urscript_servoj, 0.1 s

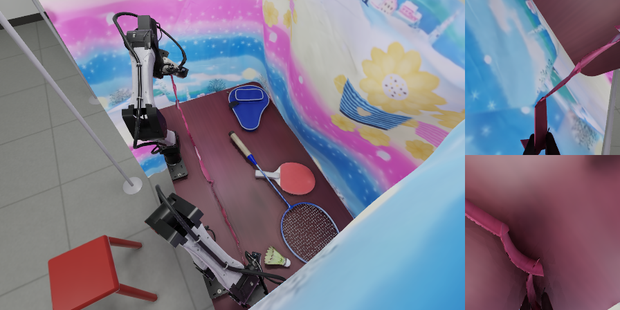R joints -60 64 24 -42 -5 -112, 94 -363 18, 16 -7 -99, 78 -60 16, 6. L joints 71 62 85 -82 0 111, 69 446 306, 15 49 -86, -58 -65 -48, 6. Camera 17 -389 956, 20 49 -85, 92 -39 0
servoj([-1.0555, 1.1158, 0.4166, -0.7415, -0.0952, -1.9557]) # right
rq_move(238) # right
servoj([1.2463, 1.0895, 1.4783, -1.4286, -0.0018, 1.9329]) # left
rq_move(238) # left

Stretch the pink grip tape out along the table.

rq_move(255) # right
servoj([1.0770, 1.1300, 1.2869, -1.4293, -0.0383, 1.8563]) # left
rq_move(244) # left
